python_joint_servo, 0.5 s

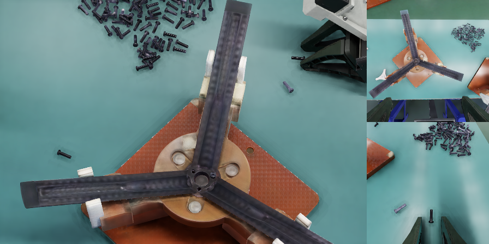R joints 8 139 99 -42 -54 -79, 444 -108 13, -4 82 -57, 100 3 -2, 26. L joints 13 77 99 -85 7 10, 272 351 316, 48 -2 -88, 0 -100 2, 92. Camera -95 -25 836, 45 6 -89, 16 -99 1
right.servo_j([0.143, 2.427, 1.719, -0.727, -0.950, -1.380])
right.gripper.move(0.026)
left.servo_j([0.221, 1.339, 1.733, -1.480, 0.122, 0.181])
left.gripper.move(0.092)

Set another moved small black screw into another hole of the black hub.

right.servo_j([0.144, 2.424, 1.718, -0.723, -0.950, -1.379])
right.gripper.move(0.000)
